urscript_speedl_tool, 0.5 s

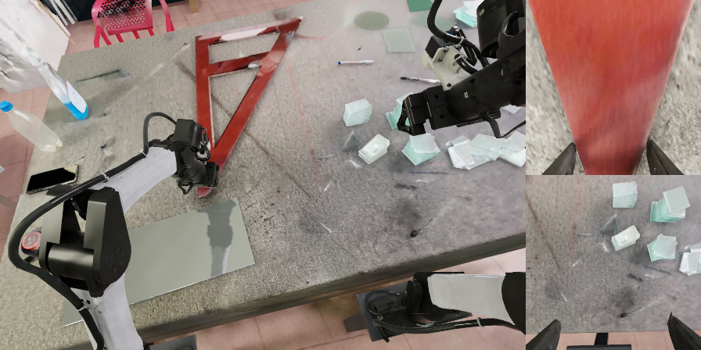R 266 393 349, -9 89 45, 98 0 19, 92. L -230 676 412, 3 95 30, 100 0 -9, 60. Camera 700, -8 85 53, 100 9 0

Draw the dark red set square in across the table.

speedl(in_tool([0.000, 0.000, 0.000, 0.00, 0.00, 0.00]), a=5) # right
rq_move(0) # right
speedl(in_tool([0.022, 0.210, 0.012, 0.11, 0.00, -0.26]), a=5) # left
rq_move(204) # left
